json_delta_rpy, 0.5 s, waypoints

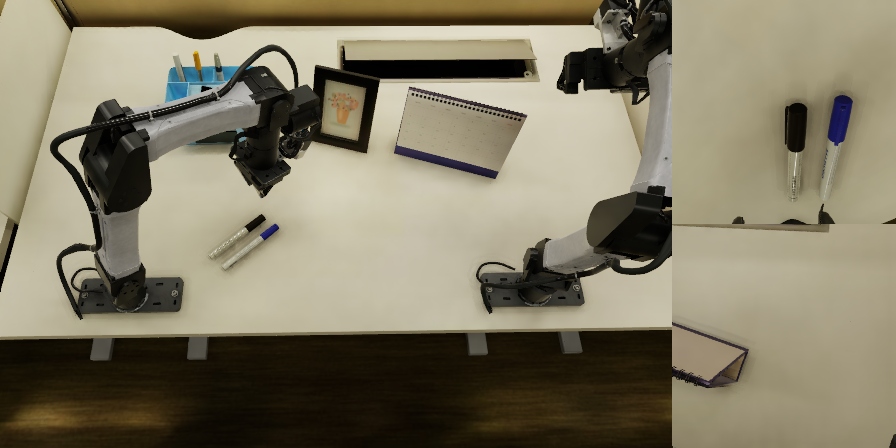R 277 -444 299, 46 -1 -89, 2 -100 2, 92. L 182 144 114, -12 17 -98, -76 -65 -2, 31. Camera -303 12 972, 42 -2 -91, -2 -100 1

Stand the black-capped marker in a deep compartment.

{"right": {"position": {"x": 0.0, "y": 0.1, "z": 0.0}, "rotation": {"roll": 0.0, "pitch": -0.1, "yaw": 0.1}}, "left": {"position": {"x": -25.3, "y": 14.1, "z": -101.3}, "rotation": {"roll": 0.4, "pitch": 1.4, "yaw": 0.4}}}
